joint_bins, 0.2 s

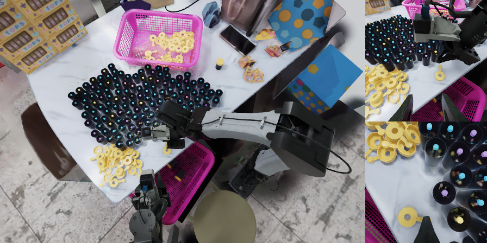R joints 19 92 47 -20 -15 -28, 315 -78 47, 31 38 -87, 77 -64 0, 0. L joints -36 54 17 9 5 2, 242 37 129, 67 -58 -46, -66 -75 1, 39. Camera 156 -1 762, 21 -23 -95, -73 -69 1

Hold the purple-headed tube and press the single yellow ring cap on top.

129 139 126 141 128 129 0 128 128 128 128 128 128 105
